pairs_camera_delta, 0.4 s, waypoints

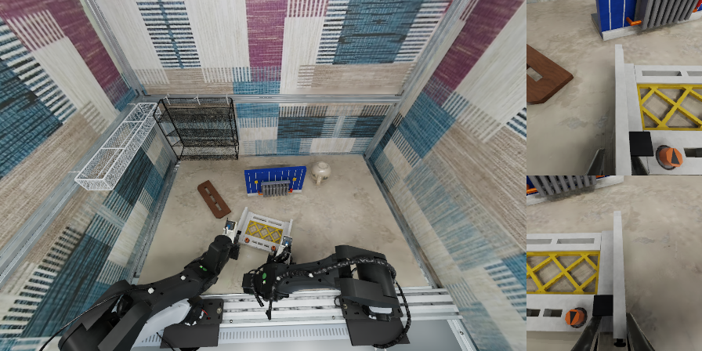R 79 297 719, 23 -23 95, 95 25 -17, 22. L -120 259 775, 23 -22 95, 96 21 -18, 22. Camera 799, -1 -63 -77

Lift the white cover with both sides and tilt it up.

R: position x=+7 y=+6 z=+12 rotation rx=+0.0 ry=+1.9 rz=-1.7 grip=-11 | L: position x=+4 y=-2 z=-1 rotation rx=+0.5 ry=+1.0 rz=+0.6 grip=-11
